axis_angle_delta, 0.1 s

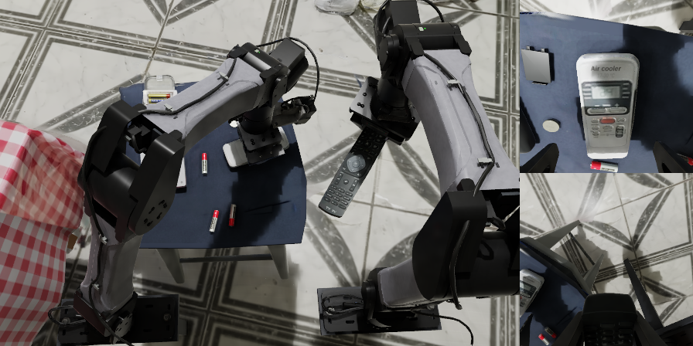R 286 -234 137, 6 -5 -100, -56 -83 0, 42. L 323 -20 38, 5 7 -100, -95 -32 -6, 86. Camera -43 -28 814, 36 0 -93, -4 -100 -1

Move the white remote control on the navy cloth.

right position: 0.0 0.0 0.0; rotation: 0.65 -0.01 -0.76 0.1; gripper: 2.2
left position: 0.1 -0.4 -1.2; rotation: -0.87 -0.49 -0.08 0.9
